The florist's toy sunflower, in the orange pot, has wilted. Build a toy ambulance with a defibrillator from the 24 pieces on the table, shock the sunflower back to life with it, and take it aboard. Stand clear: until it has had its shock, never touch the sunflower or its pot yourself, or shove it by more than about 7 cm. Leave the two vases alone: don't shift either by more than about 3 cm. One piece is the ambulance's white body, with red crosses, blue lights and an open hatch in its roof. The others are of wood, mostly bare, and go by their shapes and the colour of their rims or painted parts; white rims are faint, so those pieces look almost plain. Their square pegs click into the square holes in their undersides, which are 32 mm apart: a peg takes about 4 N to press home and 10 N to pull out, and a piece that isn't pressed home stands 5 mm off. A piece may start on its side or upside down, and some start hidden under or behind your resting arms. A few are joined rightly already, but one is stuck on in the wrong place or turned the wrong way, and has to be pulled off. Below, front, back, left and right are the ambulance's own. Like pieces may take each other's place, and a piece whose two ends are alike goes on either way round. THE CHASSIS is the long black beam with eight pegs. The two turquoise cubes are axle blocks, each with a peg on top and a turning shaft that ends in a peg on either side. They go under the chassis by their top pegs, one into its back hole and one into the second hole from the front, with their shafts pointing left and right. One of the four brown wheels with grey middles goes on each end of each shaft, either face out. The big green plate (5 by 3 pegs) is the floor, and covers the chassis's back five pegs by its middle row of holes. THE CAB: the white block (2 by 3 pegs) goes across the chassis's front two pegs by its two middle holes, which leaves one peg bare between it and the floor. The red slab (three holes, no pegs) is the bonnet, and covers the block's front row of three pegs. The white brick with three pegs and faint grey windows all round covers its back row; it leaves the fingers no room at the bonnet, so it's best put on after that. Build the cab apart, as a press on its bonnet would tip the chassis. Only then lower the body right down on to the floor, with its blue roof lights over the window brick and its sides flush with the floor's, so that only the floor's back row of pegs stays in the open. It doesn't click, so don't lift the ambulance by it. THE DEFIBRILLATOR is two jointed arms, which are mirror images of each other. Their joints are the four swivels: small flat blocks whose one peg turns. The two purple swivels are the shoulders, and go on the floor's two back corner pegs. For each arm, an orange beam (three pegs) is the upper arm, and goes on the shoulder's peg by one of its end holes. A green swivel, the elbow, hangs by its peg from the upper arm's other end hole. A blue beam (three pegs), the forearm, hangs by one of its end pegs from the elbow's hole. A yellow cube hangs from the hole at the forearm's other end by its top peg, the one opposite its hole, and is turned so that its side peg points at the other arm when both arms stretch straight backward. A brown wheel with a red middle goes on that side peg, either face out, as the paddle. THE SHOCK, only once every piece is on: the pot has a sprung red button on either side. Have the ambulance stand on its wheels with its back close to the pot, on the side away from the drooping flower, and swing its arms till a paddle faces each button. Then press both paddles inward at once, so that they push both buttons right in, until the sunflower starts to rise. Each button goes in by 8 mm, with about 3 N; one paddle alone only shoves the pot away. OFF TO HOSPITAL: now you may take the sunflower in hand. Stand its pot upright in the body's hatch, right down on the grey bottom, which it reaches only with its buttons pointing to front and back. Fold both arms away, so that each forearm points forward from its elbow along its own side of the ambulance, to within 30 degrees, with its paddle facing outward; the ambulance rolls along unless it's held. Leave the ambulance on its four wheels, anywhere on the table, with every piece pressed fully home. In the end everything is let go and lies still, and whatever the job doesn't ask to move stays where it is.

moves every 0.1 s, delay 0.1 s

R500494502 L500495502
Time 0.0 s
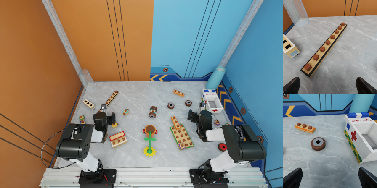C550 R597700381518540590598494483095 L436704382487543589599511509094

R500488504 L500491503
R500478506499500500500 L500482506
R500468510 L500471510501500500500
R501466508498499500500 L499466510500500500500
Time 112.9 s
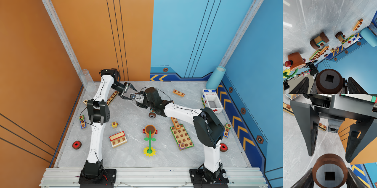C550 R492677396442545568531435569051 L489678398579560490548449571065

L500499494497500500500
L500499494497500500500
L500498494496501501500
L500499495497500500500
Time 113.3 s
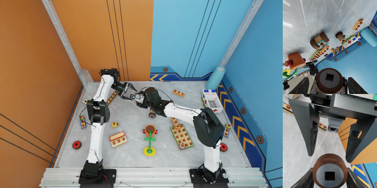C550 R492677396442545568531435569051 L489678398579560489548449571065

L500499495
L500499495
L500499495
L500499495
L500499495
L500499495
L500499495
L500499495
L502501495497501500500
L505503495496502501500
L505503495495502501500
L506504495495502501500
L505506495494502501500
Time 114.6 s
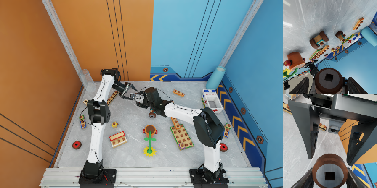C550 R492677396442545568531435569051 L491677397579560489549449570065

L503507496494502501500
L503508497493502501500
L503510496494501501500
L503510496495501501500
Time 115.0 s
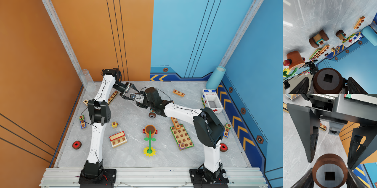C550 R492677396442545568531435569051 L492677397579560488549449570065

L502510496495501501500
L500511497495500501500
L499511498494500501500
L499511498495500501500
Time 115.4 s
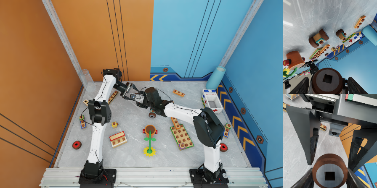C550 R492677396442545568531435569051 L492677397579560488550449570065

L499510498495500501500
L499511498495500501500
L499511497494500501500
L499511497494500501500
L499511497494500501500
L499511497494500501500
L499511497494500501500
L499511497494500501500
L499511497494500501500
L499509497495500501500
L497503497496500500500
L494496497
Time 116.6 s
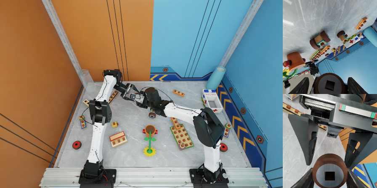C550 R492677396442545568531435569051 L492680397579560486550451571065

L493493496
L493492496
L493492496
L493492496
L494492495
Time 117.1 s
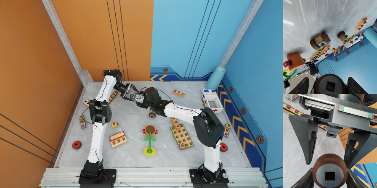C550 R492677396442545568531435569051 L492680397579560486550451572065

L495492495
L496493495
L497493494497501500500
L498492494497502500500
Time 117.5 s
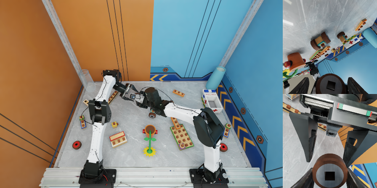C550 R492677396442545568531435569051 L491680398579560487549451572065

L499491494
L500491494
L500493495497501500500
L500497495496501500500
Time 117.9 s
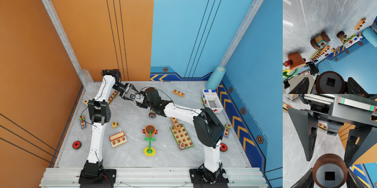C550 R492677396442545568531435569051 L491679397579560488549450571065

L500500495495501500500
L500501495495501500500
L500501495495501501500
L500502496495501500500
L500502495495500500500
L500502495495500500500
L500503495495500500500
L500502495496500500500
L500502495495500500500
L500502495495500500500
L500502495496500500500
L500502495496500500500
L500502495495500500500
L500502496495501500500
L500502495496500500500
L500502495496500500500
L500502495496500500500
L500502495496500500500
L500502495496500500500
L500502495496500500500
L500502495496500500500
L500501495496500500500
L500501496496500500500
L500501496496500500500
L500500496495501500500
L500501496496500500500
L500501496496500500500
L500501496496500500500
L500501496496500500500
L500501496496500500500
L500501496496500500500
L499501496496500501500
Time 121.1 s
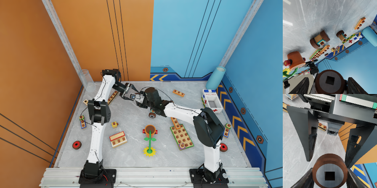C550 R492677396442545568531435569051 L491678397579560487549450571065

L499502496496500501500
L499502496496500501500
L499501496495501501500
L499502496496500501500
L499501496496500501500
L499501496496500501500
L499502496496500501500
L499502496497500501500
L499502496497500501500
L499501496496500501500
L499502496496500501500
L499502496496500501500
L499501496496501501500
L499501496497500501500
L499502496496500501500
L499502496496500501500
L499502496496500501500
L499502496496500501500
L499501496497500501500
L499501496497500501500
L499502496497500501500
L499501496497500501500
L501503495496501501500
L503504495495502502500
L504505495494503502500
L506507493495501502500
L504507494495501502500
L504507494496501502500
L503507495496501502500
L503507495496501502500
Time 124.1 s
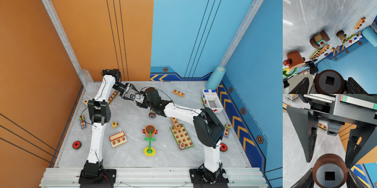C550 R492677396442545568531435569051 L491678397579560487549450572065

L503507495496501502500
L503507495496501502500
L503508495496501502500
L503508495496501502500
L503508494495501502500
L503508495496501502500
L502508495496501502500
L502508495496501502500
L502508495496501502500
L499506495496501502500
L496503496496501502500
L496503496496501502500
L497503495496501502500
L498503495495501502500
L499503494495501502500
L499503494495501502500
L499503494496501502500
L498503495496501502500
L498503495495501502500
L498503494495501502500
L499503494496501502500
L495502494499500501500
L493500495501500499500
L485492498509500496500
R500498502 L479478505520500494500
R501497503 L475469511528500492500
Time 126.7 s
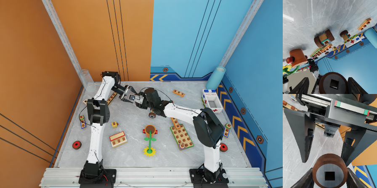C550 R490678393440546565528436572051 L489681393580558484548455576066

R507498509502504500490 L475464519535501490500
R513501512501505498490 L481465524536501490500
R510502509501504498490 L488470526536502490500
R505502504 L496479527531502493500
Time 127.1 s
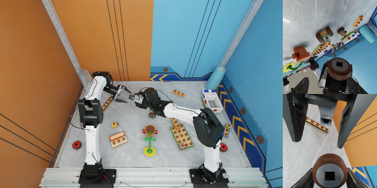C550 R491676395441545567530435570051 L479674391584554492543444571066

R502502501 L500486527528502495500
R501502501 L501488526525502496500
L501488525524501497500
L500488525523501497500
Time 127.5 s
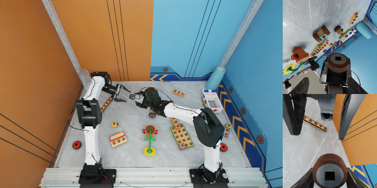C550 R491676395441545567530435570051 L479673392585552493542441569066

L500489525523501498500
L500489525523501498500
L500488525522501498500
L500488525522500498500
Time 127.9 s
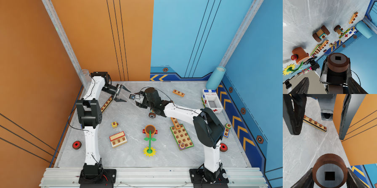C550 R491676395442545568530435569051 L479673392585552493542440568066

L500489525522500498500
L500489525522500498500
L500489525522500498500
R513504501494504499490 L500489525522500498500
R525506503488508499490 L500489525522500498500
R545509505479515498490 L500489525522500498500
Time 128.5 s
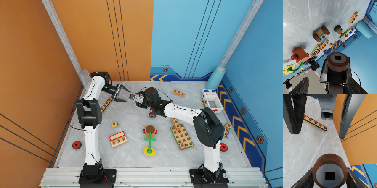C550 R493678395443547567530436571051 L479673392585552493542440568066

R561507507473520499490 L500489525522500498500
R570504506469525499490 L500489525522500498500
R573507503466527500490 L500489524521500498500
R572514498464528500490 L500490523519500498500
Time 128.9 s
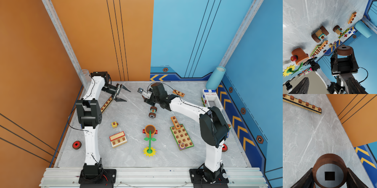C550 R509678401456561566544451575051 L479672392585552495542437566066

R573521493461529499490 L500494521517500499500
R573526489460529499490 L500498520515500499500
R571531488459530500490 L500498519514500500500
R569542486457530500490 L500498519514500500500
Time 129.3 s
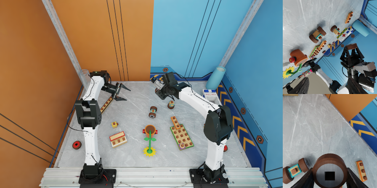C550 R532675406473576559567471568051 L479671393586551497541435564066

R567548482455530500490 L500497519514500500500
R556552479460526500490 L500497519514500500500
R545553475464522500490 L500497519514500500500
R525551473472514500490 L500497519514500500500
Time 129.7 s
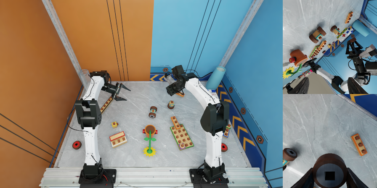C550 R554682409487590541586490550051 L479671393586551497541435564066

R510546476480508501490 L500497519514500500500
R499534478485503501490 L500497518513500500500
R498527481488501501490 L500498516511500500500
R497520485490501501490 L500498513509500500500
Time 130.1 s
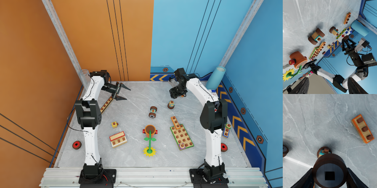C550 R559690407490595530590496542051 L479670395586551499541432561066

R497519485491500501490 L500498512508500500500
R498519485491500501490 L500498511508500500500
R498520485491500501490 L500498511508500500500
R498519485490500501490 L500498511508500500500
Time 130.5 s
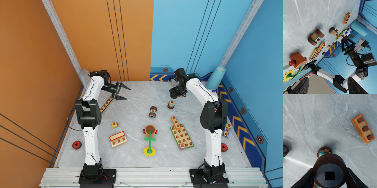C550 R559690406490595530591496542051 L479670395586551500541432560066

R498518485491500501490 L500498510507500500500
R498518485491500501490 L500498510507500500500
R498518485491500501490 L500499509506500500500
R498518485491500501490 L500499508506500500500
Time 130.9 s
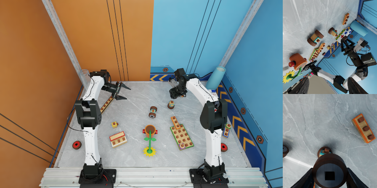C550 R559690406490595530591496542051 L479670396586551500541431559066

R498518485491500501490 L500499508506500500500
R498516487492500500490 L500499507505500500500
R499512490493500500490 L500499507505500500500
R500510492495500499490 L500499506504500500500
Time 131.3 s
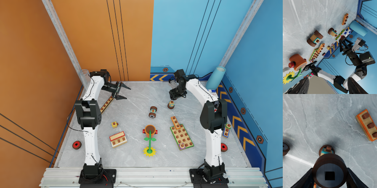C550 R558692404489596526591499542051 L479670396586551501541430558066

R500509494495500499490 L500500506504500500500
R500507495496500499490 L500500507504500500500
R500507495496500499490 L500500507504500500500
R499506496497500499490 L500500507504500500500
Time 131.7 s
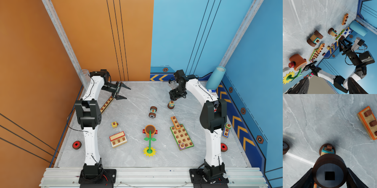C550 R559693404489596525591499542051 L479670396586551501541430558066

R499505496 L500499506504500500500
R499505496 L500500506504500500500
R499505496 L500500506504500500500
R499505496 L500500506504500500500
R499505497 L500500506504500500500
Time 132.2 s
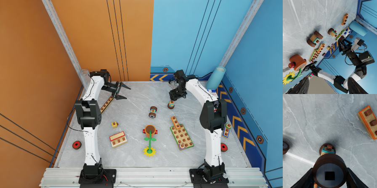C550 R559693404489596524591500542051 L479670396586551501541430558066

R499505497 L500500505503500500500
R500504497 L500500505503500500500
R500502498 L500500505503500500500
L500500505503500500500
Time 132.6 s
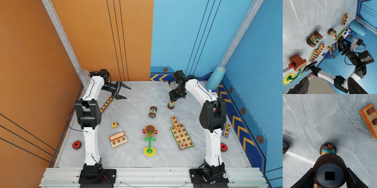C550 R558694403489597523591500542051 L479670396586551501541429558066

L500500505503500500500
R499505499 L500500505503500500500
R498508499 L500500504
R497510499500500500490 L500500503
R498510499 L500500502
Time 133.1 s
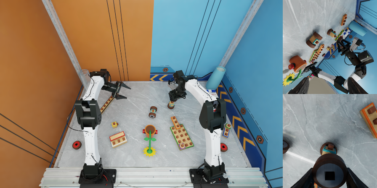C550 R558695402490597522591500542051 L479670397586551502541428556066

R497509501
R496506504503499501490
R496505505504499501490
R497503504503499501490
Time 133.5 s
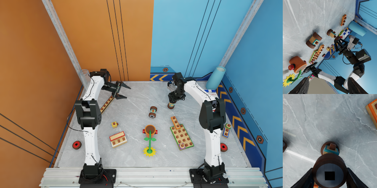C550 R557699401490597521591501542051 L479670398586551503541428556066

R498498505503500501490
R498495506504500501490
R498495505503500501490
R498495504503500501490
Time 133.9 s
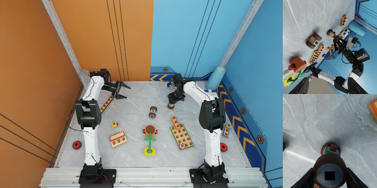C550 R557700401490597521591500542051 L479670398586551503541428556066

R499495504
R499495504
R499495504
R499495504
R499495504
R499496503
R499496503
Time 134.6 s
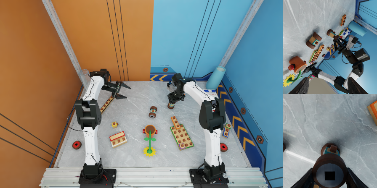C550 R557700402489597522591500542051 L479670398586551503541428556066

R499496501
R500497500
R500497500
R500497500
R500497500
R500497500
R500497500
R500497500
R500497500
R500497500
R500497500
R500497500
R500497500
R500497500
R500497500
R500499499
R500501499
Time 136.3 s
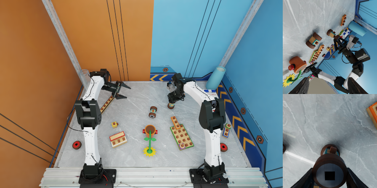C550 R557700402489597523591500542051 L479670398586551503541428556066

R500502499500500500490
R500502499
R501504498498500499490
R501507497
R501509496497500499490
R502511495496500499490
R502511495496500499490
R501511495496500499490
R501506498498500499490
R500501500499500500490
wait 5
R500496500501500500490
R500491501502500500490
R500493500503500501490
R501495499503500501490
R501495499503501501490
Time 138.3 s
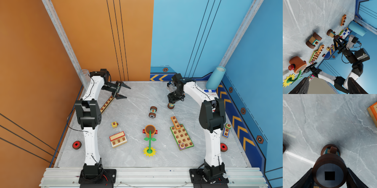C550 R557700402489597523591501542051 L479670398586551503541428556066

R501495499
R501495500
R501494500
R501494500
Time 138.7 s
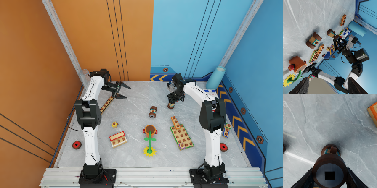C550 R557700402489597523591501542051 L479670398586551503541428556066

R501494500
R501495500
R501494500
R501495500
R501495500
R501494500
R501495500
R501495500
R501495500
R501495500
R501495500
R501495500
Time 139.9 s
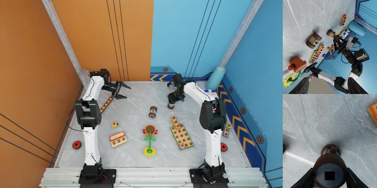C550 R557700402488596524591500542051 L479670398586551503541428556066

R501495501
R500495501
R500497501
hold
